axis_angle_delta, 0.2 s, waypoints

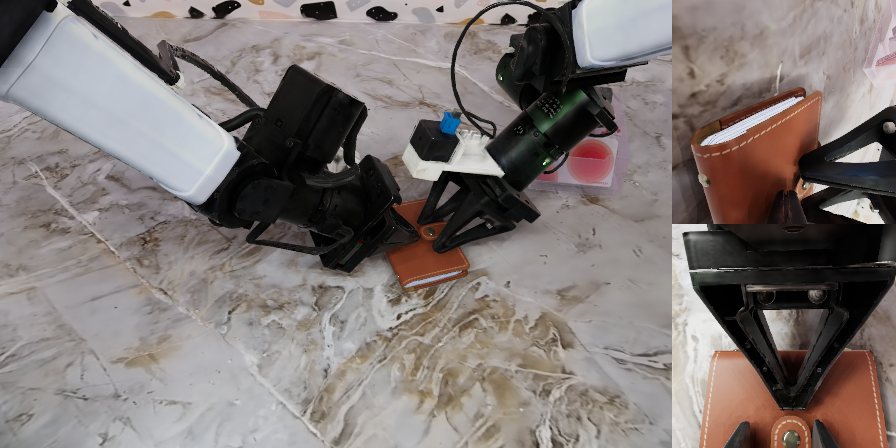R 314 -94 30, -28 65 -70, 93 36 -4, 34. L 308 -61 28, 27 -71 -65, 24 -60 76, 0. Camera -120 -14 517, 67 4 -74, 5 -100 -1

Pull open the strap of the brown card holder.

right position: 0.6 -0.3 -0.3; rotation: 0.02 -1.00 0.01 1.1; gripper: 3.5
left position: -0.4 0.4 -0.7; rotation: 0.69 0.72 0.00 1.9
